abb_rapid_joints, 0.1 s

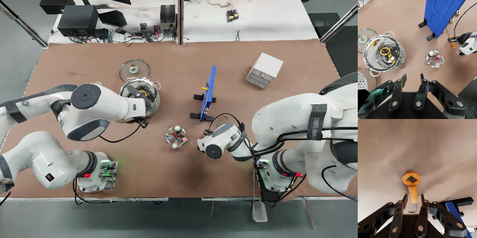R joints 74 14 -3 -150 -58 144 -23, 182 -204 21, 43 -25 -87, 49 87 0, 40. L joints -46 -42 -19 -160 -10 133 -14, 186 199 290, 19 -16 -97, -66 -75 -1, 43. Camera -51 22 935, 35 1 -94, 0 -100 -1
T_ROB_R: MoveAbsJ [74.3,14.3,-2.7,-150.1,-58.1,143.5,-22.9], vmax, fine, tool0;
T_ROB_R: g_MoveTo 40.3;
T_ROB_L: MoveAbsJ [-45.8,-42.5,-18.8,-160.2,-9.6,132.6,-14.3], vmax, fine, tool0;
T_ROB_L: g_MoveTo 43.2;

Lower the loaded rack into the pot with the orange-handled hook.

T_ROB_R: MoveAbsJ [73.9,10.8,-1.8,-151.4,-55.5,141.8,-25.7], vmax, fine, tool0;
T_ROB_L: g_MoveTo 43.5;
